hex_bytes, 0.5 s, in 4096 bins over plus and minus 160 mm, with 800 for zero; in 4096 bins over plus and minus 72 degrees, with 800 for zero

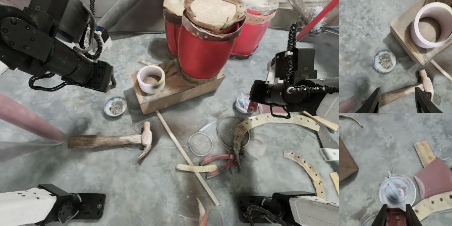R 311 446 300, 12 82 55, 97 3 -25, 26. L -187 337 270, 11 92 38, 96 1 -28, 48. Camera 562, -1 89 45, 100 1 0

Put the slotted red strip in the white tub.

87287985884086078FD7D8008008008008008007D0
